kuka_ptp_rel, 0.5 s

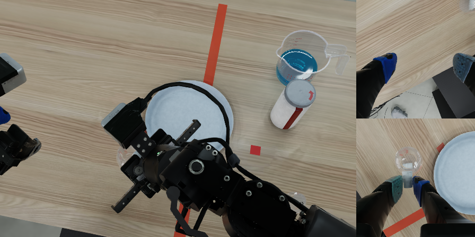R joints 20 15 -68 97 22 -10 -58, 207 76 106, 29 45 -85, 84 -54 0, 10. L joints -14 -89 53 107 -74 -10 32, 207 257 152, 25 -26 -93, -52 -85 9, 66. Camera 57 -6 656, 38 6 -92, 15 -99 0

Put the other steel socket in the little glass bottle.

R: PTP_REL {A1 1.99, A2 -5.61, A3 -0.60, A4 -7.00, A5 -0.16, A6 0.14, A7 0.84}
R: GRIP(0.0)
L: GRIP(64.5)
